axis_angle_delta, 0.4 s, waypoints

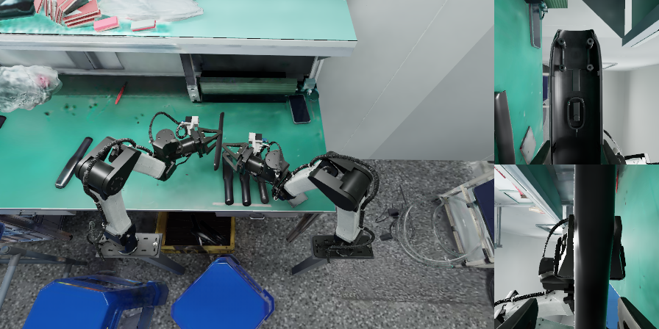R 283 40 167, 46 89 5, 2 4 -100, 64. L 351 70 154, 41 -91 -1, 0 0 100, 36. Camera -168 -17 951, 45 -2 -89, 0 -100 2

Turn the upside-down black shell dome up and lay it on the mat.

right position: 0.9 1.4 -1.2; rotation: -0.75 0.64 -0.19 2.8; gripper: 6.4
left rotation: 0.63 -0.74 -0.22 0.1; gripper: 2.1
